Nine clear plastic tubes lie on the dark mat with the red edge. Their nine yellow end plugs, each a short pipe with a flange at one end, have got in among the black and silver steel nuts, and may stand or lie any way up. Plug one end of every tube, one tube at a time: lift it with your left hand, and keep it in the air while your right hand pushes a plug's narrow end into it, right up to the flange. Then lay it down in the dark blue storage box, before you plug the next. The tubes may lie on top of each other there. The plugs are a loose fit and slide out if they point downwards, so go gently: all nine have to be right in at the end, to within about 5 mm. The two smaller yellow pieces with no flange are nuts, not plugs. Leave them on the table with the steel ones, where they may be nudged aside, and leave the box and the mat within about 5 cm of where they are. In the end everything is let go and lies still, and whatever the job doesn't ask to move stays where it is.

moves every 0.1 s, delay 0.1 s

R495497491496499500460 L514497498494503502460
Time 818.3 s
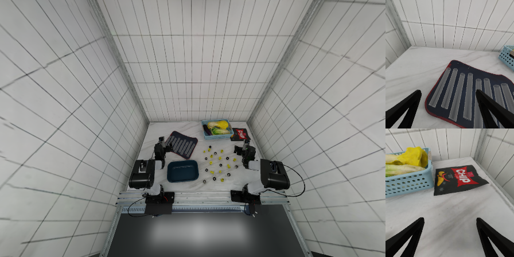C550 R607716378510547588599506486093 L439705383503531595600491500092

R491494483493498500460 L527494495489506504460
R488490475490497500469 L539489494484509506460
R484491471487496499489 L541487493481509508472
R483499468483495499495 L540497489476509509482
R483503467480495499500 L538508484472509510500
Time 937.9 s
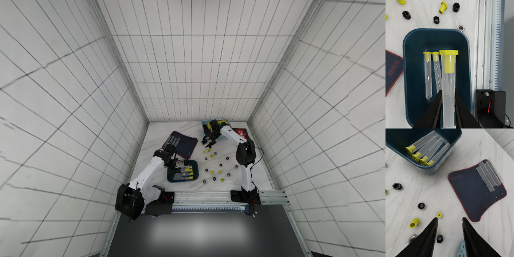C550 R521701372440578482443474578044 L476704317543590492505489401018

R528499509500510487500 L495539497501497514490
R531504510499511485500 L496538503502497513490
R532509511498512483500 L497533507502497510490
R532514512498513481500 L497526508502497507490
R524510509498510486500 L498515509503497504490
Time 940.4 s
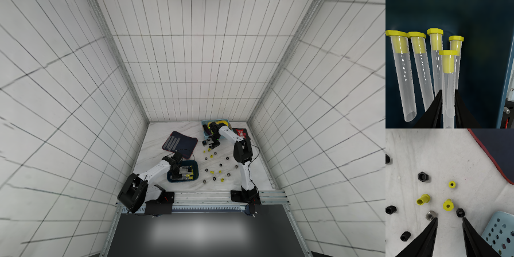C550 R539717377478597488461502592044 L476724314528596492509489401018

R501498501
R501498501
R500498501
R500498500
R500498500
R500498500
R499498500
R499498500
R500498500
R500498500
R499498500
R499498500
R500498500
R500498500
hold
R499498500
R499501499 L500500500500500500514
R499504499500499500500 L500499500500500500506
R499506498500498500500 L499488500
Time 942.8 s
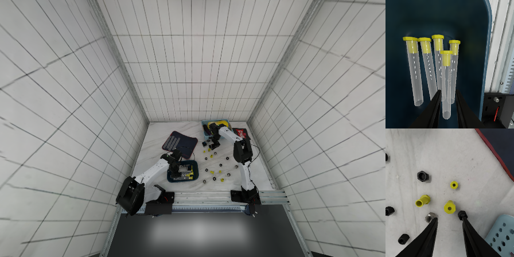C550 R539720376478597487459503591044 L475715315528596493509490401024

R497508498501496500500 L491455509500488501500
R497510497500496500500 L490460517500485502500
R496509497501496500500 L487465524500483502500
R495508498501495500500 L486471528500482503500
R495509497501495500500 L486479534500482503500
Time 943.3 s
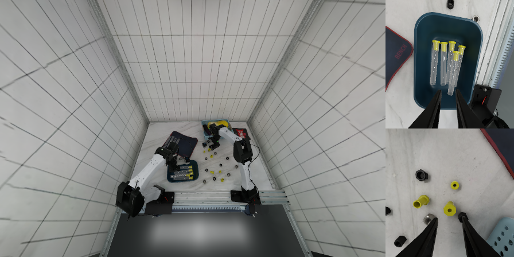C550 R539722376478597487457503590044 L473699322529596499523492403024

R495508498501495500500 L486484539500482502500
R496509498500496500500 L486487542501482502500
R496511498500495500500 L487491545502482502500
R495514497500495500500 L489494546503482502500
R495516496499494499500 L489496548504482502500
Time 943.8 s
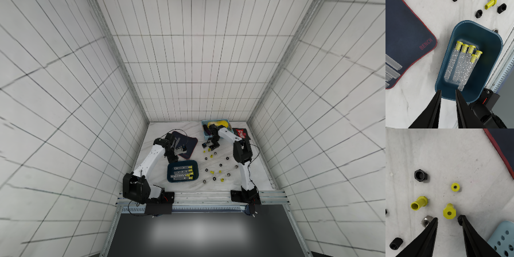C550 R538723376478597488455501589044 L468695337527596503544490411024

R495515496499495499500 L489499551505481502500
R496513497499496499500 L489501553506480502500
R497513498499497499500 L490502553506480502500
R498513497498498499500 L490505554506480502500
R499513497498498499500 L490506555507480502500
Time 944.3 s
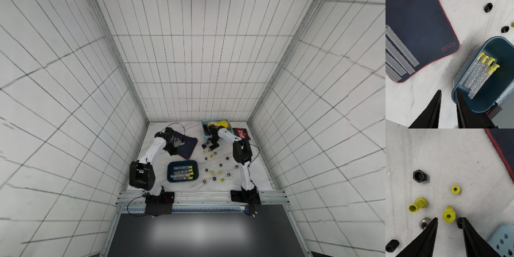C550 R537724376477597488452500588044 L464697353523597508562492422024

R499513496498498499500 L489507554507480502500
R499511496498498499500 L489509554507480502500
R499508497 L489511555507479501500
R499503499 L490512554507479501500
L490515553507479502500
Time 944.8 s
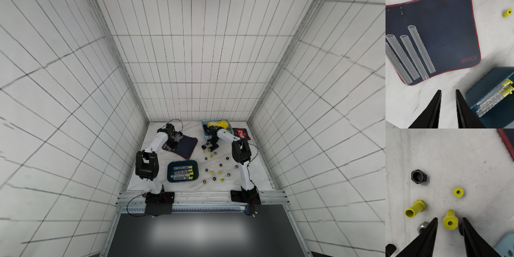C550 R537727375479597486451502587044 L461704369518597514577494437024

L491515550507480502500
L492514546507481502500
L492510540507484502500
L493508534507486502500
L494507530507488501500
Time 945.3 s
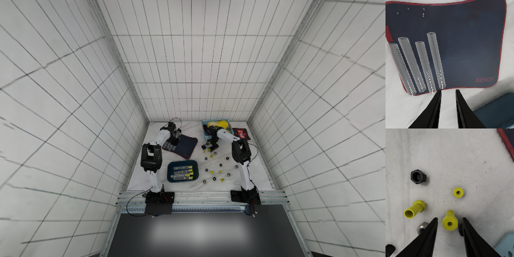C550 R537727375478597486450502587044 L460712381513597518588497452024

L494507526506490501500
L495506524506491501500
L495504523506492501500
L495503522506493501500
L495502521506493501500
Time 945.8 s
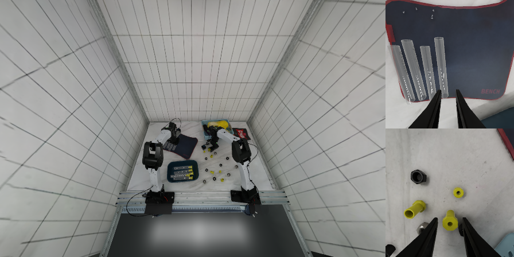C550 R537727375479597486450502587044 L459717386511597520591498460024

L495503521505493501500
L495502520505494502500
L496500518505495501500
L496498516505496501500
L496496515505496501500
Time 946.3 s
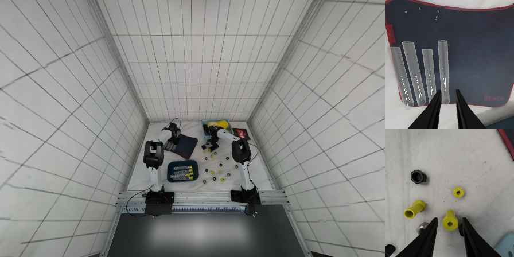C550 R537727375479597486450502587044 L459719388510597521593498463024

L496496514505496501500
L496496514505497501500
L496497513505497501500
L497497512504497501500
L497498508502498501500
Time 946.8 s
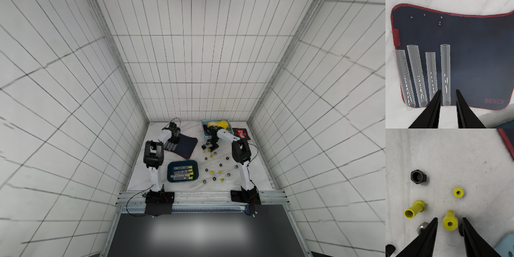C550 R537727375479597486450502587044 L459718390509597524594500465024

L498499504
hold
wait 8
L501509501
L501517502499501500500
L501517503
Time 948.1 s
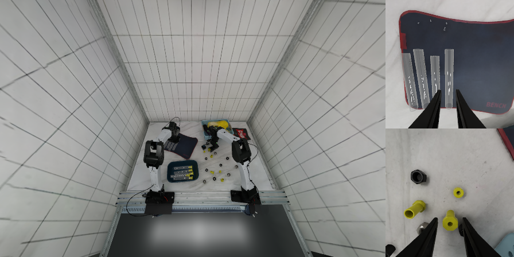C550 R537727375479597486450502587044 L458718392508596526594501466024

L501519503498501500500
L502517502
L502515503
L502513504
L502509503
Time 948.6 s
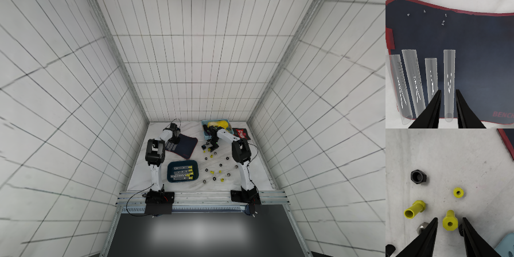C550 R537727375479597486450502587044 L458725393508597523594500466024

L502510502500501500500
L502510502
L502512502
L502511501
L502507501
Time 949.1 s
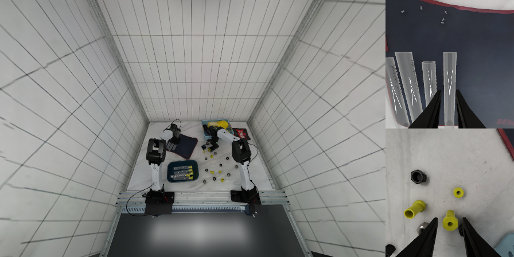C550 R537727375479597486450502587044 L459728394508597523594500466024

L502504501
L502504500
L502504499
L502504499
L502504498
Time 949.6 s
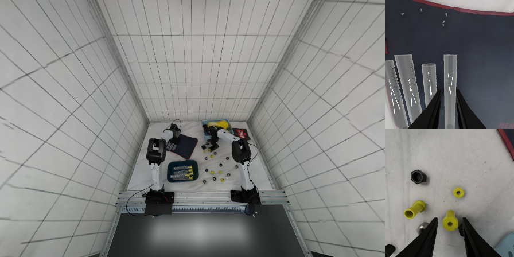C550 R537727375479597486450502587044 L459728395508597524594501466024

L501503497
L500502497
hold
hold
hold
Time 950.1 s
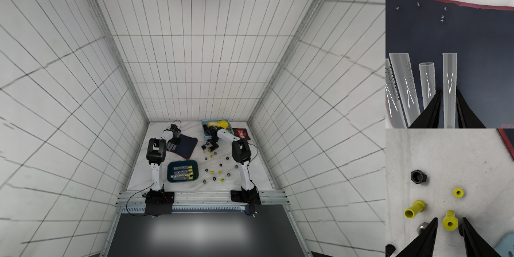C550 R537727375479597486450502587044 L459729394508597523594500466024

hold
R500500500500500500464 L501500501500501500483
R500500500500500500464 L501500501500501500483
R500500500500500500483 L500499501500501500489
R500500501500500500488 L500499500500500500489
R499491500500500500488 L500489500500500500489
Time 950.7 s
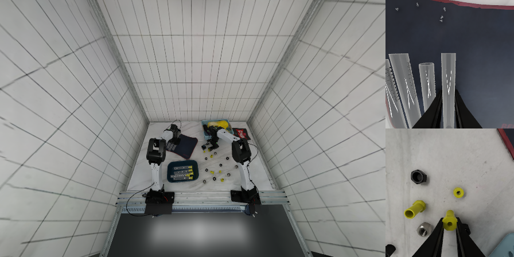C550 R537727375479597486450502587021 L459729394508597523594501465018

R498482500500500500488 L501479500
R495474500503502505490 L500467501
R491468502507503511490 L500455502
R487465500510505518490 L501452501503504497490
R483464502512506523490 L502453497505509495490
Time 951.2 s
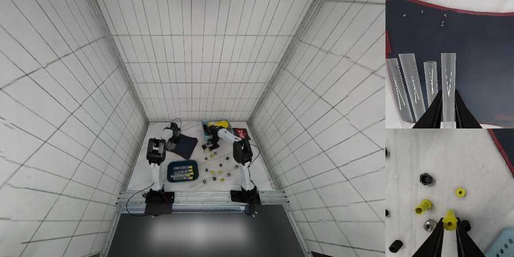C550 R537723373476596486451500587021 L459725394508597521594500465018

R478465506513506526490 L506456490507515492490
R477467510514506528490 L508458488508518490490
R475468511514504529490 L509464483509520489490
R473466510514503530490 L512469481509521488490
R471464511514501531490 L514474480509521488490
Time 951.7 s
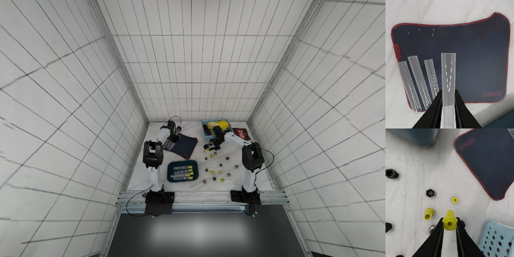C550 R533713369451587498459479589021 L460714390519595523586495449018

R471462510514500532490 L516474482511522487490
R471461509514498532490 L517474483512522487490
R471461509514497531490 L517475483513522487490
R471459508515495531490 L518476483513522486490
R471458507515493531490 L518477482513522486490
